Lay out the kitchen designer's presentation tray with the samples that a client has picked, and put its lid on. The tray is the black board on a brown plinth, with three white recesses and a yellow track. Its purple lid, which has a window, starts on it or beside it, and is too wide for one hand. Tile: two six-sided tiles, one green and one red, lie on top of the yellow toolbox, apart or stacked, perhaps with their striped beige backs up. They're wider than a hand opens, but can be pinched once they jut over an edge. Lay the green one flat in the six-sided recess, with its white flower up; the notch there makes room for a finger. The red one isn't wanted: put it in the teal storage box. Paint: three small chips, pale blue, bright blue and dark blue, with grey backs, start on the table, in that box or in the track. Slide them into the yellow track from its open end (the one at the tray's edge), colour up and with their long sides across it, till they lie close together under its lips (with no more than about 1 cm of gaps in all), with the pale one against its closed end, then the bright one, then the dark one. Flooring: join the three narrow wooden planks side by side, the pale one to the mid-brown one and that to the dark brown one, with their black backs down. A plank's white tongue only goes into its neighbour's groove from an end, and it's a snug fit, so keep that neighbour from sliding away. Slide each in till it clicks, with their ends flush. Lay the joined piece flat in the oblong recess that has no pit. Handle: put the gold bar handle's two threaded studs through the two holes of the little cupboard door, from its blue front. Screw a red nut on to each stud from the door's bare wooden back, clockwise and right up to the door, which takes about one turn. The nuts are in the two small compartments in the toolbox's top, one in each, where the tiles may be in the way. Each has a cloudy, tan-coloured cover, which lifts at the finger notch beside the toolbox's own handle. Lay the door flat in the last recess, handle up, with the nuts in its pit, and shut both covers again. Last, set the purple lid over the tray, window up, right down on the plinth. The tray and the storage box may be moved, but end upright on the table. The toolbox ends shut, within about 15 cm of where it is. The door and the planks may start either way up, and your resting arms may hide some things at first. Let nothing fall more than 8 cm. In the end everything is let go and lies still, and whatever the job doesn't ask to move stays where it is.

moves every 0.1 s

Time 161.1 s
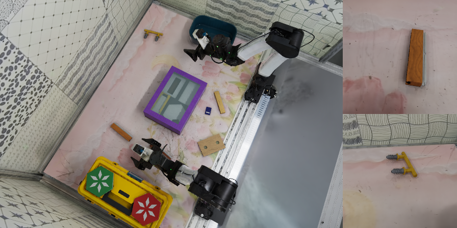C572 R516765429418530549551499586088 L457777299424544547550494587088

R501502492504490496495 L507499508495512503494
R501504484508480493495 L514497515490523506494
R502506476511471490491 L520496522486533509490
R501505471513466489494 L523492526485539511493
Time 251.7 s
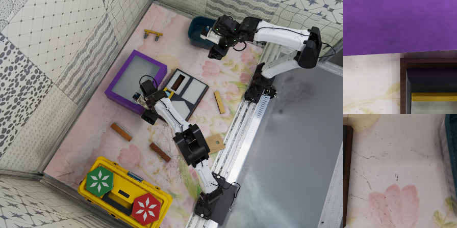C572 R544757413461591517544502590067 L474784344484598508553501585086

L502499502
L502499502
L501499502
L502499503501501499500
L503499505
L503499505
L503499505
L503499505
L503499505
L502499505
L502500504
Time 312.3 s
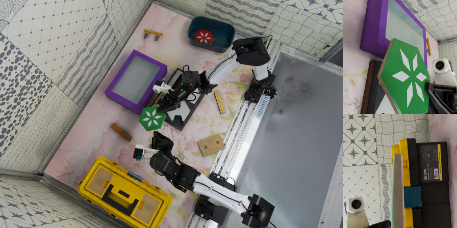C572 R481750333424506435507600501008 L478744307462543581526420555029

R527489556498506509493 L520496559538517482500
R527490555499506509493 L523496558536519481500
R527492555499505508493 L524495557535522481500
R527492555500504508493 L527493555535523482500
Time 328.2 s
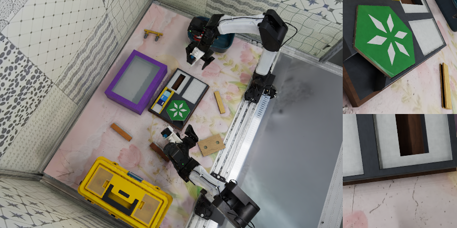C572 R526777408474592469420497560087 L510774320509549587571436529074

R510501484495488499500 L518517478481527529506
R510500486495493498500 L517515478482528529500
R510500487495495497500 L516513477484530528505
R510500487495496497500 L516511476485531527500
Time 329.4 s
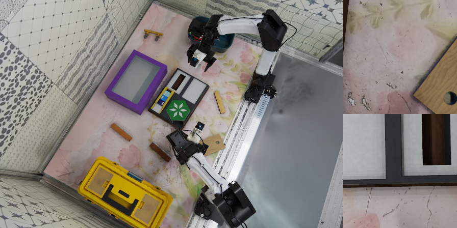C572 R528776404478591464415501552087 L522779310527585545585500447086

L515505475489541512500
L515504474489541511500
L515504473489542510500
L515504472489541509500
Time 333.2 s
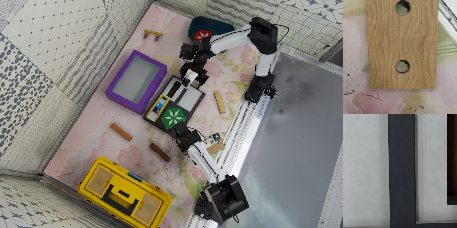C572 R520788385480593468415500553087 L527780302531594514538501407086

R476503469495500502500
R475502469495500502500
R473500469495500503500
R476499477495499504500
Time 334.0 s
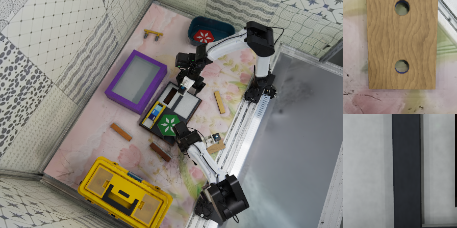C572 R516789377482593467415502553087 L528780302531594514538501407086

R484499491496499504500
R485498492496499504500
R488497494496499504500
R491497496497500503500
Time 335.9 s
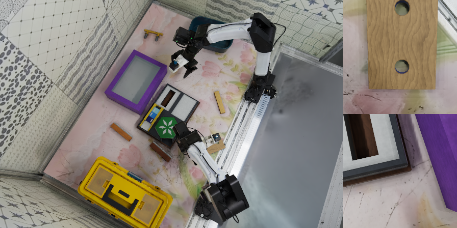C572 R504776397461585465430498572072 L528780302531594514538501407086

R490514560495526495492
R489512560495527496489
R487510561495527497492
R486511563495528497489
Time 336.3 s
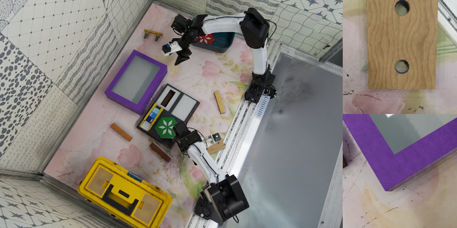C572 R496777415451582471451501587058 L528780302531594514538501407086

R487512563495528497492
R488512563494529497489
R488513564494529497493
R487513565494529497489
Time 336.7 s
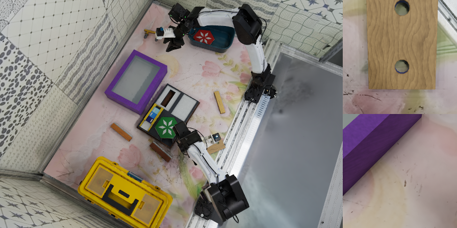C572 R487777433441578480476506597045 L528780302531594514538501407086

R488513565494530497492
R489514566494530496489
R490515567494531496492
R491516569494532495489
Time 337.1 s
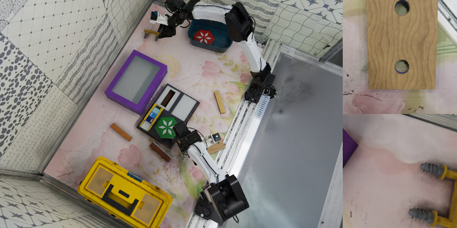C572 R477776451433574490500513599031 L528780302531594514538501407086

R493519569494532494492
R502520549495525493500
R513522529496517491500
R520523513497511489500
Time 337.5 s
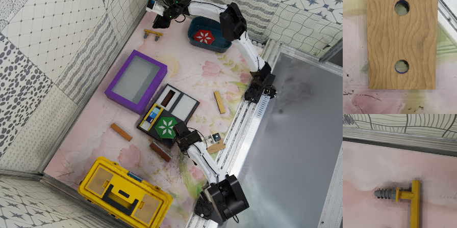C572 R471776464430572499518518597026 L528780302531594514538501407086

R519521511499508490500
R518520510500507490500
R518520510501506490500
R516518508501505491500
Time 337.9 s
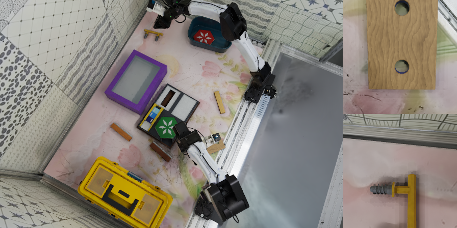C572 R473777464433574501522518596026 L528780302531594514538501407086

R513516507500504493500
R510513505500502495500
R506509502500501497500
R503505500
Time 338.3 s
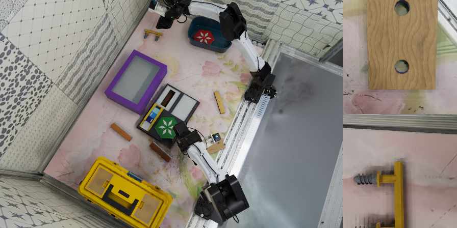C572 R476781466437578504526516595026 L528780302531594514538501407086

R500502498
R498499498
R498498498
R498498499
R498498499
R498498499
R498498499
R499498500
hold
R499498500
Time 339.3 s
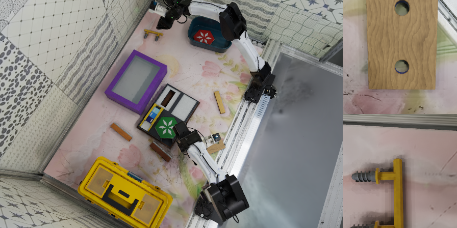C572 R476781466438578504526516595026 L528780302531594514538501407086

R498498499
R498498499
R499498500
hold
R488509501500500502500
R477520501501500502500
R473528503
R471530501501500502500
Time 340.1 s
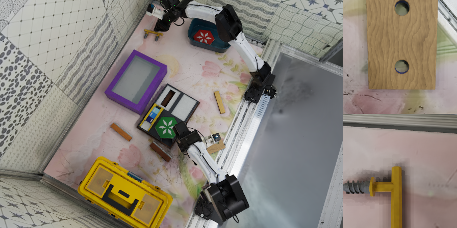C572 R471789466437578503525516596026 L528780302531594514538501407086

R481522500500501501500
R489513503501502501500
R494501505
R496500505
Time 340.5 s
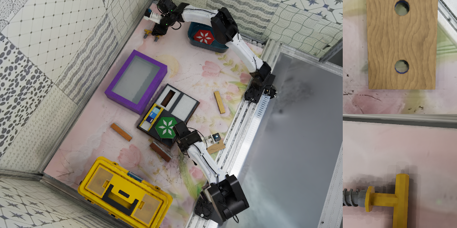C572 R468794466437577502524517596026 L528780302531594514538501407086

R497501504
R498501504
R498501504
R498501503
R498501503
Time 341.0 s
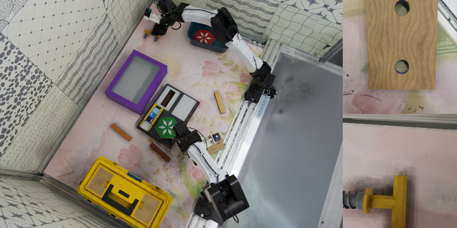C572 R468794466436577503524517596026 L528780302531594514538501407086

R498500503
hold
hold
hold
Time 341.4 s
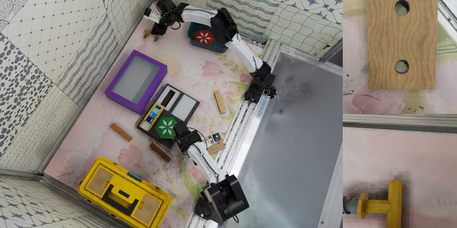C572 R468794467436577504526516595026 L528780302531594514538501407086

hold
hold
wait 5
R501500499499500499475
R501500499499500500475
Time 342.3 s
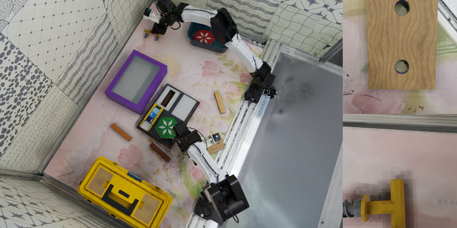C572 R468794467437577504526516595010 L528780302531594514538501407086

R501500499499500500491
R501500500500500500491
R500500500500500500491
R501488499
R501476498
R504464484500501501491
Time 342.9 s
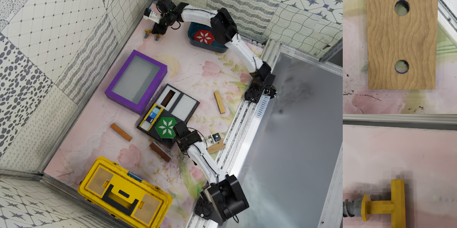C572 R468794466438578503526517595010 L528780302531594514538501407086

R507452472501503502491
R514447456502505504491
R515443449505506507491
R518450452507507511491
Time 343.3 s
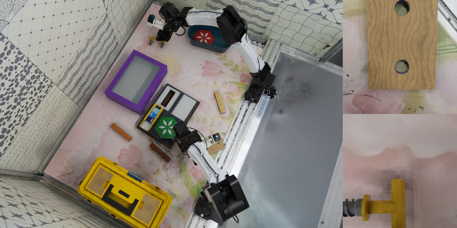C572 R476788449442582502529519594010 L528780302531594514538501407086

R520459458508508513491
R526474466508509513491
R528484469507510513491
R525492476507509512491
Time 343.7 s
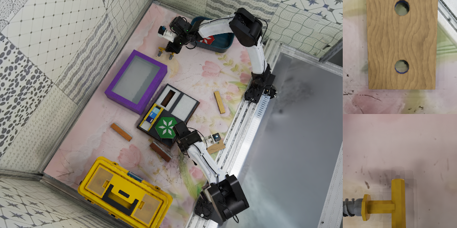C572 R490789432441581506534518592010 L528780302531594514538501407086

R520495480506508512491
R507496492506506510491
R499497501504504508491
R495497506503503505491
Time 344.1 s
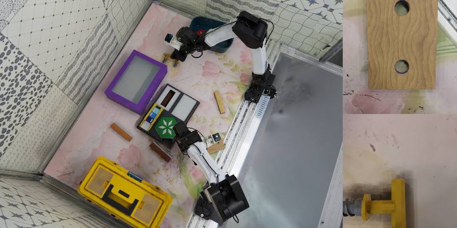C572 R495793427439578510537517591010 L528780302531594514538501407086

R498501505502502503491
R500503504502502502491
R500502504
R500500504
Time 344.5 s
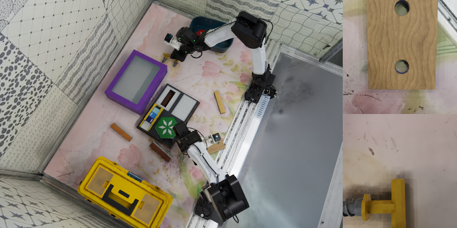C572 R494794427438578511538518591010 L528780302531594514538501407086

R500499503
R501499503
R501499503
R501499502
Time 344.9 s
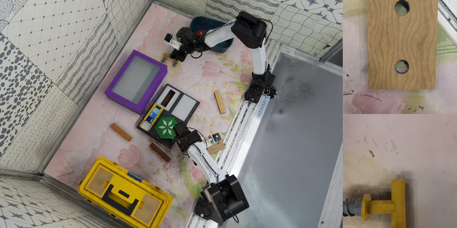C572 R494794428437577511538518591010 L528780302531594514538501407086

R501500502
R502500501
R503501501
R503501501
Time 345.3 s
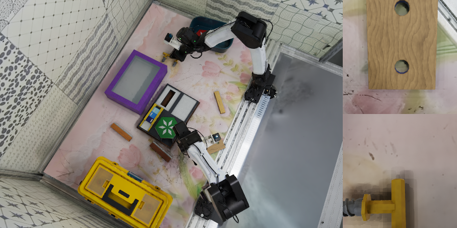C572 R494794428436576512538518591010 L528780302531594514538501407086

R503501501
R503501500 L507512503503500501500
R503501500 L514523506507499502500
R503501500 L517529507506499502500
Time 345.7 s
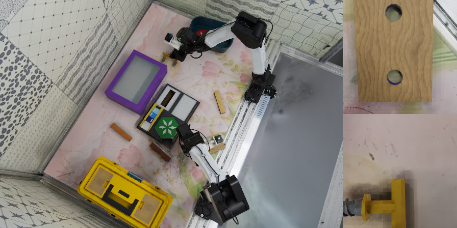C572 R494794428436576512538518591010 L531785300531594514536502407086

R503501500 L512527513506498502500
R503501500 L502521517503497501500
R503501500 L498520514498497499500
R502501500 L497514510497497499500
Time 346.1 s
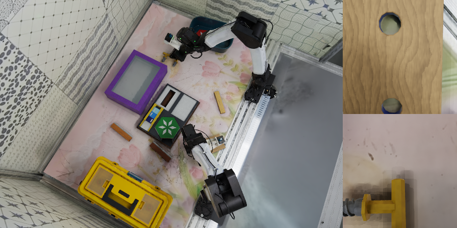C572 R494794428436576512538517591010 L534792303531594515537502407086

R502501499 L497506508
R502501499 L498505503
R502501499 L498502503
R502501499 L498502503
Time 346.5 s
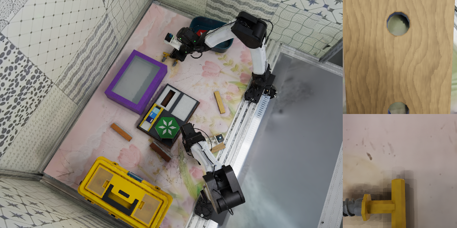C572 R494794428436576513539517591010 L534793303532594514538501407086

L498502502
L498501502
L499501501
hold
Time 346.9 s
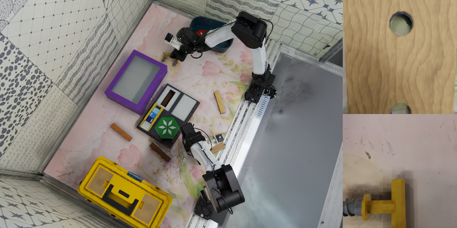C572 R494794428437576513539517591010 L533793304532594514538501408086

hold
hold
hold
R500500499499499500516
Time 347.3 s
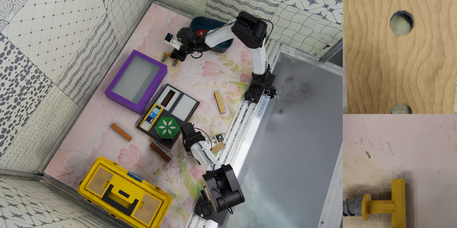C572 R494794428437577513539517591011 L533793304531594514538501408086

R500500499499499500516
R499500499500500500513
R498499500
R498499501
R499499503
R497488504502501503500
R495476504503501505500
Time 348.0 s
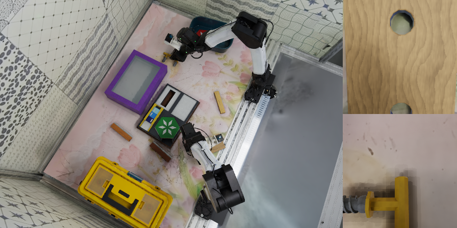C572 R495794428438577512538517591024 L533793304531594514538501408086

R494472504501500502500
R493467503499498499500
R491469504496497494500
R490470503495496490500
